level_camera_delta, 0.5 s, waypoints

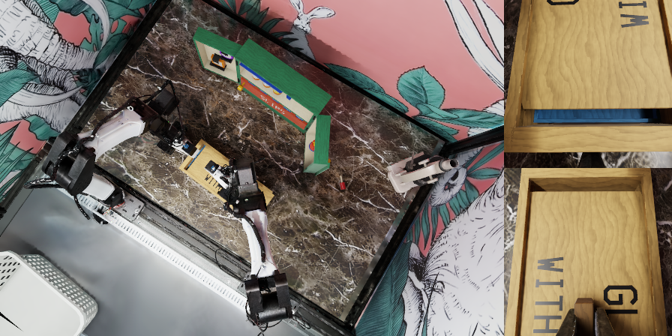R -92 1142 106, -49 80 34, 59 2 80, 13. L -210 1166 203, 51 77 -38, -60 0 -80, 0. Camera 1229, 0 99 12, 100 0 0

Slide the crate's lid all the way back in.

R493500514503502501487 L500500500500500501500
